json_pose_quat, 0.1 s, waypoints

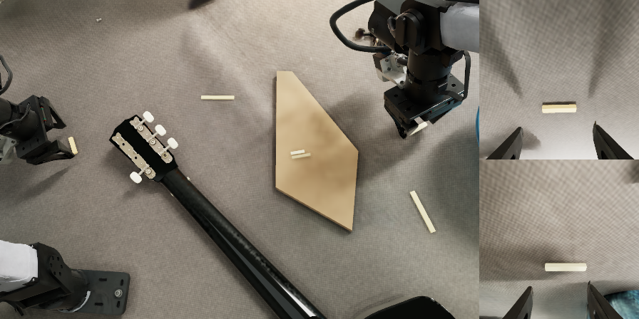R 302 -182 36, -20 -11 -97, 51 -86 -1, 51. L 273 468 38, 10 -17 -98, 89 45 1, 66. Camera 8 -6 706, 32 17 -93, 7 -98 -16
{"right": {"position": [0.302, -0.182, 0.036], "rotation": [0.026, 0.958, 0.264, -0.110], "gripper": 0.051}, "left": {"position": [0.273, 0.468, 0.038], "rotation": [0.087, 0.523, 0.847, -0.046], "gripper": 0.066}}

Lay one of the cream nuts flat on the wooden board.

{"right": {"position": [0.301, -0.182, 0.036], "rotation": [0.031, 0.959, 0.262, -0.104]}, "left": {"position": [0.277, 0.469, 0.041], "rotation": [0.004, 0.514, 0.857, -0.004]}}
